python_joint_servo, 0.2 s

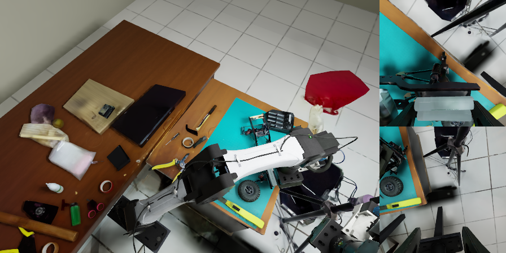R joints -16 69 76 -81 -1 -5, 221 -251 225, 28 -5 -96, -20 -98 0, 54. L joints -39 137 129 -75 1 9, 379 -128 84, 8 -10 -99, -75 -66 0, 70. Camera 45 13 784, 40 26 -88, 54 -84 0
right.servo_j([-0.284, 1.201, 1.335, -1.412, -0.025, -0.084])
right.gripper.move(0.054)
left.servo_j([-0.687, 2.396, 2.256, -1.309, 0.022, 0.163])
left.gripper.move(0.070)

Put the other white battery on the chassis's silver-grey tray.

left.servo_j([-0.691, 2.386, 2.244, -1.306, 0.021, 0.160])
left.gripper.move(0.065)
